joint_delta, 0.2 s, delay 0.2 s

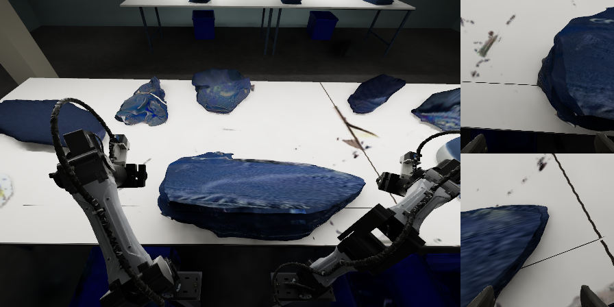R joints -58 94 90 -51 -25 -31, 280 -547 247, 63 -21 -75, -33 -94 -1, 74. L joints 35 72 97 -84 16 27, 236 338 337, 56 6 -83, 7 -100 -3, 90. Camera -118 34 850, 66 -1 -75, 1 -100 1

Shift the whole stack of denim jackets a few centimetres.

R500500500500500500501 L498500498492522510501
